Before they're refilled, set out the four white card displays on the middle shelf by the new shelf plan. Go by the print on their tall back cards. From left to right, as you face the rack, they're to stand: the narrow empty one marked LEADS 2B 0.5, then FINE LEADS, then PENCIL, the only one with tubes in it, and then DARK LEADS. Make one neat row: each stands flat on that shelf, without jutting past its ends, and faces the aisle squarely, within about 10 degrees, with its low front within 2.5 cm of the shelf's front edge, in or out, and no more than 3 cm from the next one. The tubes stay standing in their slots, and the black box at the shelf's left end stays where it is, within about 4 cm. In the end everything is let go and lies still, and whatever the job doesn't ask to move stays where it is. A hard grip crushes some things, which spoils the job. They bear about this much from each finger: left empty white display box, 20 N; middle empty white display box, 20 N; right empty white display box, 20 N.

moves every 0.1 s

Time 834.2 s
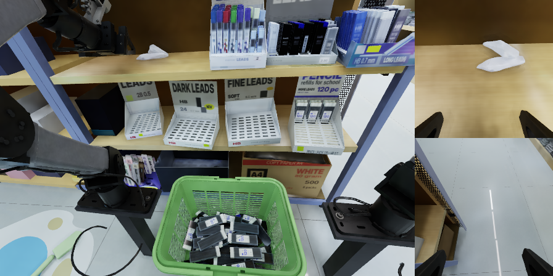C538 R659526358513555582599499486092 L429523392515552584598500483092

R497501496497505499460 L498507487498496496460
R495503492495511499460 L495513475495493492460
R485506486493516501466 L491517463495488489462
R477502482493519501485 L490512454498486488482
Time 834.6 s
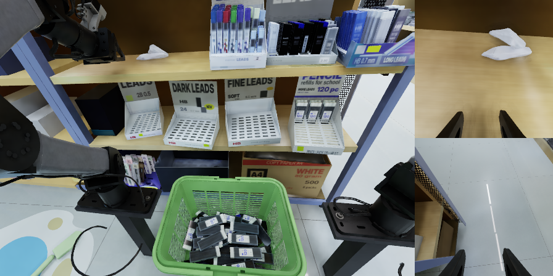C538 R656530355518561577597500477043 L426527386511554583599494491040

R479498484495517500492 L495507460500488490490
R477501481496519501500 L495510464501488490500
R475507479496522503500 L494513466501487490500
R480507483497518503500 L494515475499489491500
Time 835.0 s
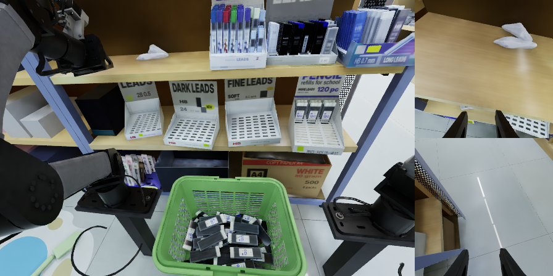C538 R647532350529566569592500462039 L423529374502551586599488505035

R479504482499519502500 L496515479499490491500
R477505480500521502500 L497516482500490490500
R479507483500519502500 L497516485500491491500
R477504482502520500500 L496512491504491492500
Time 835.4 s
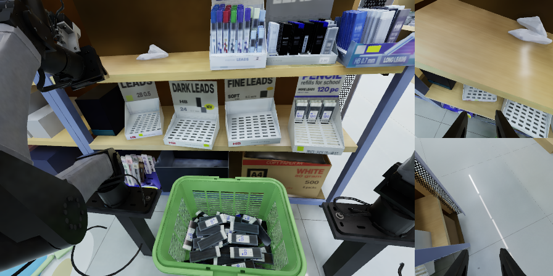C538 R638535345537568563585502448039 L421534369496551586597481516035

R476506479503522500500 L494508498508491492500
R478509480503520501500 L492505501509491493500
R476507480504518499500 L491503505510491492500
R475510481505517499500 L493503508510493492500
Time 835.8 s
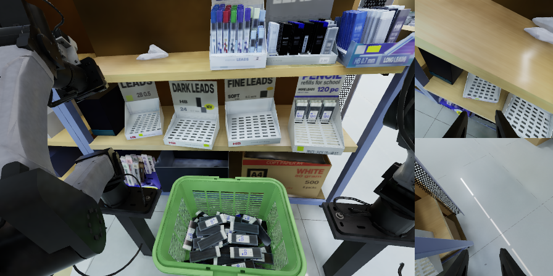C538 R629539340546567558577503436039 L418540368491550586593473526035

R469515480505516500500 L494507508509493490500
R478509483504513500500 L496503507508495492500
R477511485503508499500 L495503509509495491500
R474517486501504499500 L495506511509494489500
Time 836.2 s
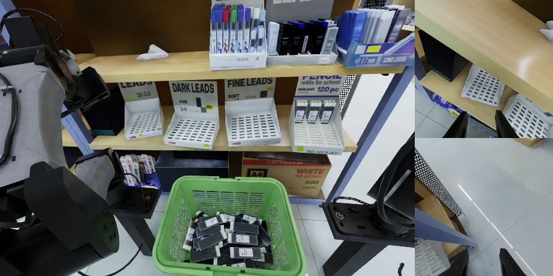C538 R619542336551563558573505432039 L416547370489550586587463532035

R472521487500501500500 L495508511509494489500
R473517489499497496500 L494511514510494488500
R476514491499494493500 L491512517512492486500
R476516494497488490500 L489516520512492486500
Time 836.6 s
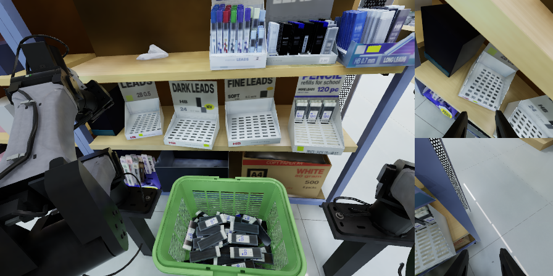C538 R608547335546561565581501441039 L414557373489550586578451539035

R479514494496486488500 L489515521512493487500
R483512495496486488500 L489510524513495491500
R484512497496485487500 L488508526514497494500
R486511497496485487500 L488511527512500502500
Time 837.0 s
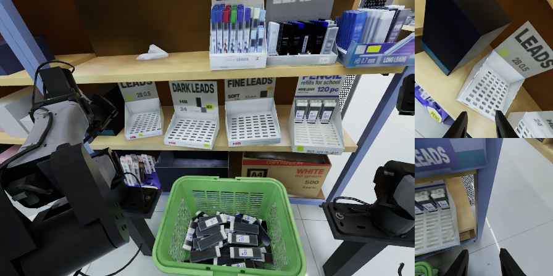C538 R599551336537558572591492460039 L411567378489548587569441541035

R488511498496485486500 L488512528511502510500
R491508500498485486500 L490507526509505516500
R491506502499485485500 L490501524508506521500
R490501507503484485500 L491495521508507525500
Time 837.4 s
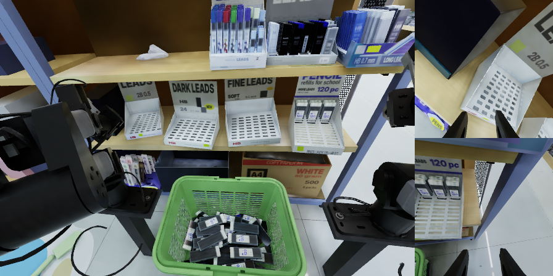C538 R594555337529557577596481478039 L409577383490547588575446538035

R486495512506482485500 L492493519507508527500
R488494513507484485500 L493492517505508526500
R489494513507485486500 L493491515504507525500
R488497512507486486500 L494490514504507524500
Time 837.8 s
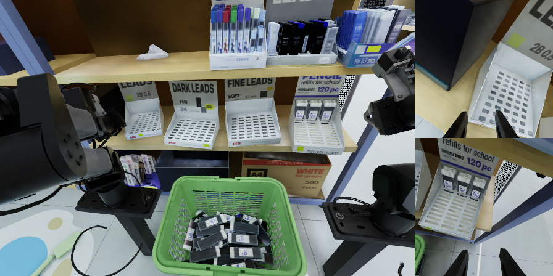C538 R587558340516555582595470501039 L409579387489545588587461531035

R489498512507487486500 L495491512504506524500
R486500513506486487500 L495491512504506523500
R488501515506488487500 L495491511503506523500
R486501517507490488500 L494490511503506522500
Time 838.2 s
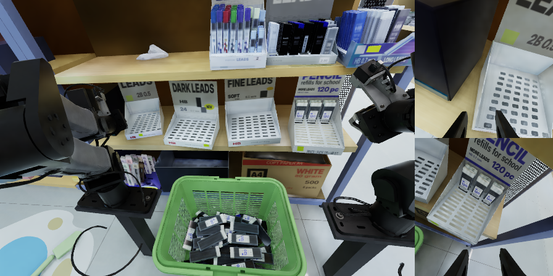C538 R581561342506553584589459519039 L408580389488544589594477524035

R481502519507489489500 L495490511503506522500
R479500523508494494500 L496490511503505521500
R480498526510499499500 L497490511503505520500
R476498529512505506500 L497494507501504514500
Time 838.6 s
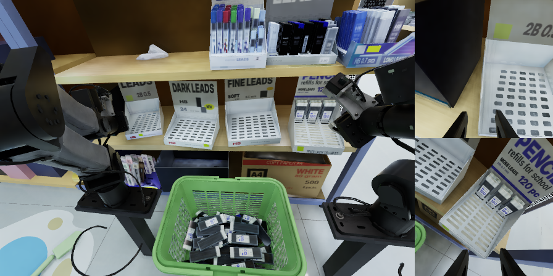C538 R572566347498553585581451532039 L409582391487545588598493518035

R471497530513508512500 L498499504499503509500
R476495527513510515500 L498499502499502505500
R479493525513514519500 L498497503500501504500
R479493524513516523500 L498495503501500503500
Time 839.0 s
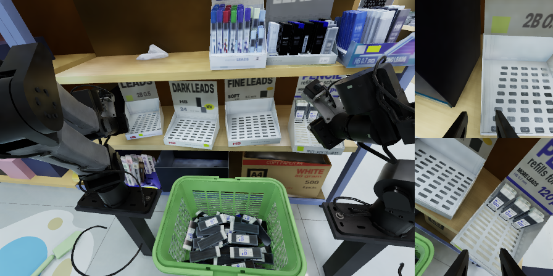C538 R564571353497551586584455529039 L409583391487547588599496516035

R478494522513516525500 L498495503501500503500
R480496520512516527500 L498494503502500503500
R484491519514517529500 L498494503502500503500
R485489518514517530500 L498494503502500503500
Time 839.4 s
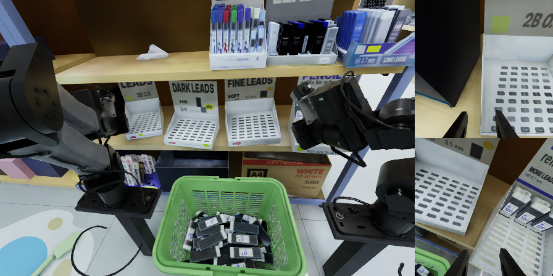C538 R555575358497546589594471518039 L409583391487547588599497516035

R486490516513516529500 L498494503
R488491515512515527500 L498494503
R493489511511512522500 L498494503
R495490509510511519500 L498495503
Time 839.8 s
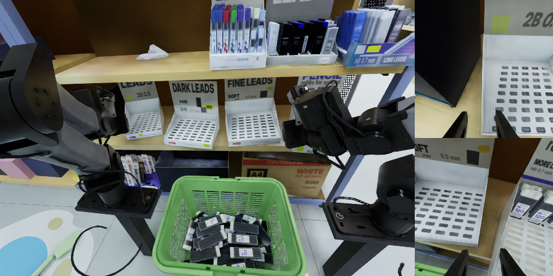C538 R550577361498542591599488508039 L408583391487547588599498516035

R496490507509510517500 L499495503
R497493506507509513500 L499495503
R500496504504507509500 L500496502
R502497503503505506500 L499497502
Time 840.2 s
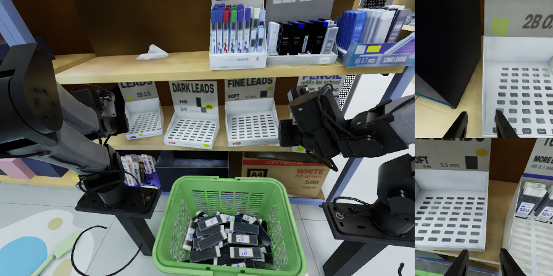C538 R548577362498540592600496504039 L408583391486546588599499516035

R502499502501504503500 L499497502
R502502501500503501500 L499497502
R502501501 L499497502
R502498501501503501500 L500496502
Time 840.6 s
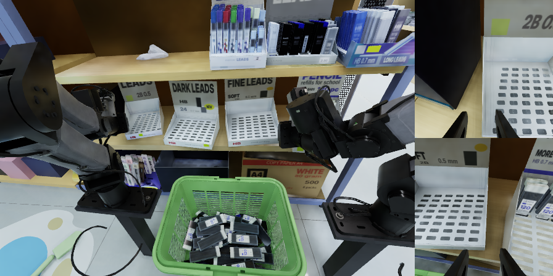C538 R548579362499541591600496503039 L408583392486546588599499516035

R502497501502502502500 L500497501
R502496502502502502500 L500497501
R502496501502502502500 L500497501
R502496501502502502500 L499497501
R501496501502502502500 L500497501
R502496501502502502500 L500497501
R502496501502502502500 L500497501
R502496501502502502500 L500497501
R502496501502502502500 L500497501
R502496501502502502500 L499497501
R502496501502502502500 L499497501
R502496501502502502500 L499497501
R502496501502502502500 L499497501
R502497501 L500497501
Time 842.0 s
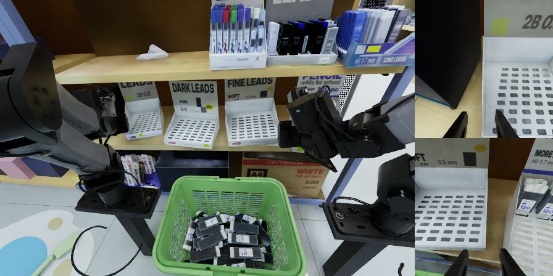C538 R548579362499541591600497503039 L408583392486546588599499516035

R502498501 L500497501
R502498501 L499497501
R502499500 L499497501
L499497501
L499497501
R502500500 L499497501
R502500500 L499497501
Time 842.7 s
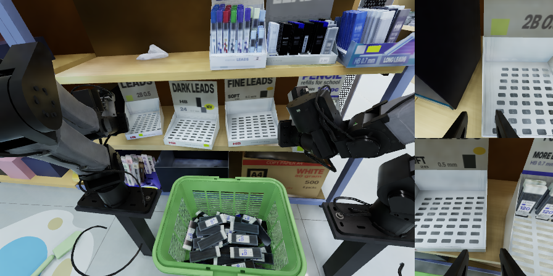C538 R548578362499540592600498502039 L408583392486546588599499516035

L499497501
L500497501
L500497501
L496486511507499501500
L493475521512499503500
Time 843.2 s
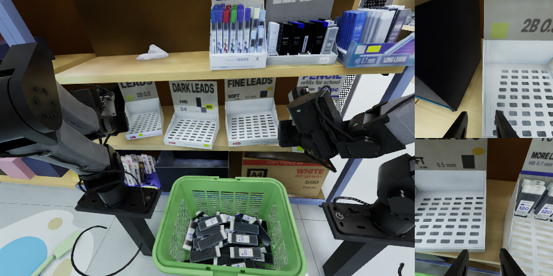C538 R549578362500540592600498501039 L408581393486543589599500516035

L493477524513499503500
L494481524511499501500
L495487520510499500500
L496486519510500500500
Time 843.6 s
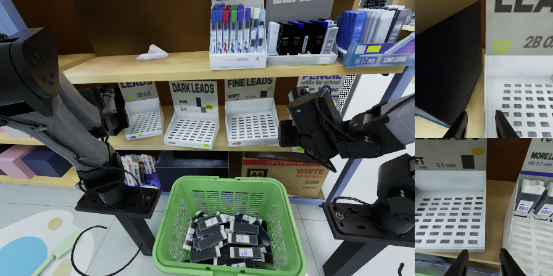C538 R549578362500540592600498501039 L407580397485538591599500516035

L496488518510500501500
L496489517509500501500
L497490517509500500500
L497491518508500500500
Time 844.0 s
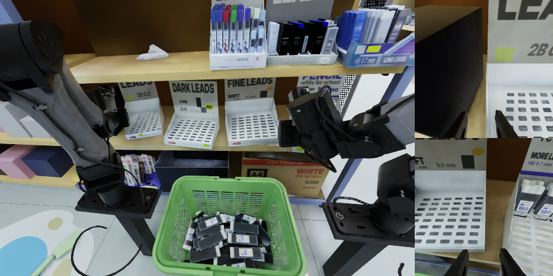C538 R549578362500540592600498501039 L405580402485533593599500516035

L498495519507500500500
L498498520505499499500
L497502522503499499500
L496504522
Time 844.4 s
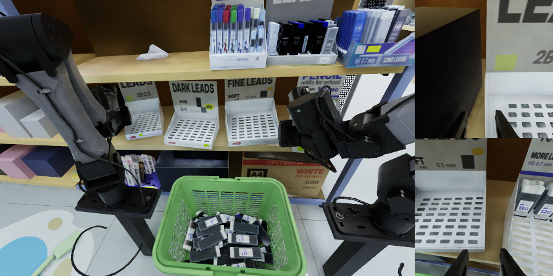C538 R549578362500540592600498501039 L405581408485531594599500515035

L497504516501499498500
L499503508
L501507499497500498471
L503515495494500498471
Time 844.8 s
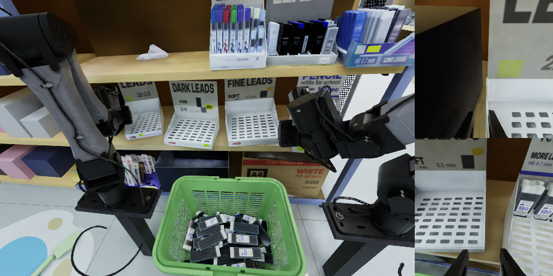C538 R549578362500540592600498501039 L404581410485530594599500515011

L503515495494500498487
L503514495494500498500
L503514495494500498500
L503514495494500498500
L505515495494501498500
L507515495494503498500
L511513492494509497500
L515511489495515496500
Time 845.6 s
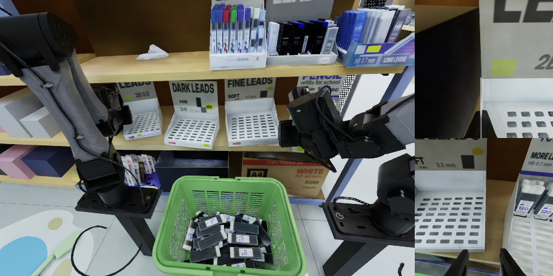C538 R549578362500540592600498501039 L404581410486530594599500515004

L516508485495521496500
L516506483496523496500
L514505483497522497500
L513504485498520498500
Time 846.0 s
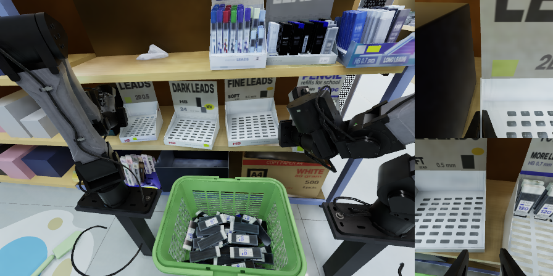C538 R549578362500540592600498501039 L405582407501532595600499499004

L512504488498516498500
L509505491498511498500
L507507493497507499500
L503508494497505499500
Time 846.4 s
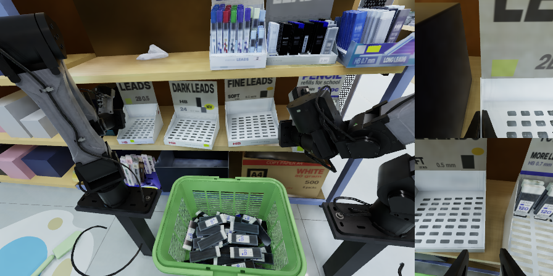C538 R549578362500540592600498501039 L405582405508532594600500492004

L501510494497503499500
L501509494497503499500
L502509494496503498500
L502509495496502498500
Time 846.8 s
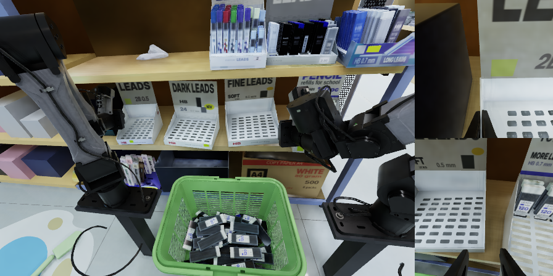C538 R549578362500540592600498501039 L405582404508532594600501491004

L502509495496502498500
L502510495496502498500
L502509495496502498500
L502509495496502498500
L502509495496502498500
L502509495496502498500
L502509495496502498500
L502509495497502498500
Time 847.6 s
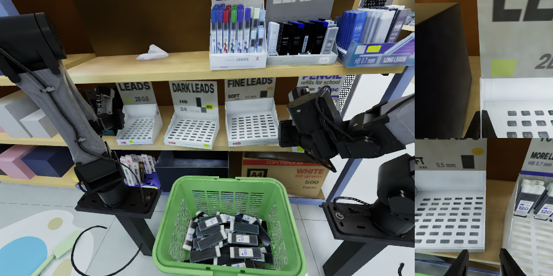C538 R549578362500540592600498501039 L405582404509533594599501490004

L503509495497501498500
L503509496497501498500
L503509496497500498500
L503509496497500498500
L503509496497500498500
L503509496497500498500
L503509496497500498500
L503509496497500498500
L503509496497500498500
L502509496497500498500
L502508496497500498500
L502508496497500498500
L502508496497500498500
L503508496497500498500
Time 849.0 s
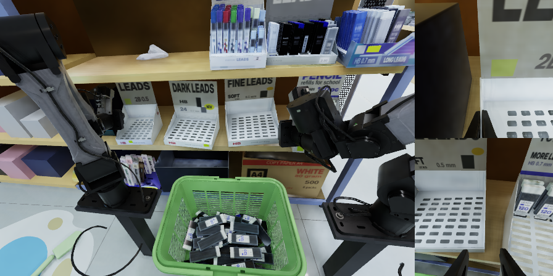C538 R549578362500540592600498501039 L405582404510533594599501490004

L499496501502500501527
L495483506507500504527
L496487505505500503515
L498492504503500502500
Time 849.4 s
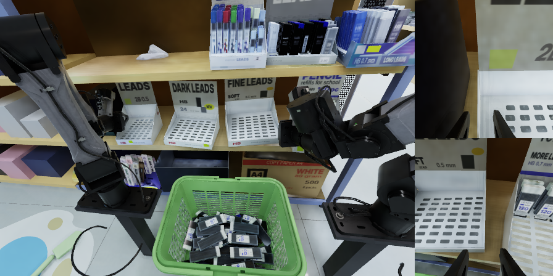C538 R549578362500540592600498501039 L406584403510535593599499489030

L499492504503501501500
L500491504504502501500
L501489492504503501500
L501488480505504501500
